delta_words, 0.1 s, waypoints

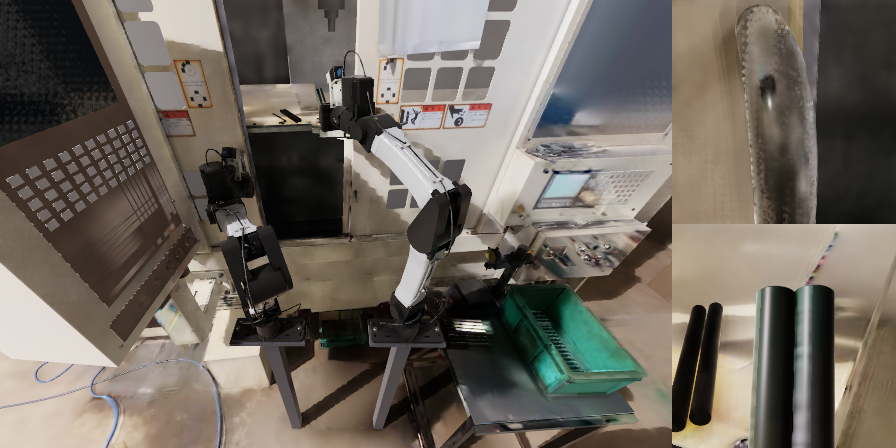R -27 222 797, -43 9 90, 90 2 43, 23. L -289 403 755, 7 9 99, 100 0 -7, 12. Camera 869, 0 62 78, 100 0 0

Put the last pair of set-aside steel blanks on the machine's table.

R left 21 up 34 away 27 tipaway 6 ccw 5 tipleft 2 close 23 L left 30 near 3 tipnear 1 ccw 7 close 12
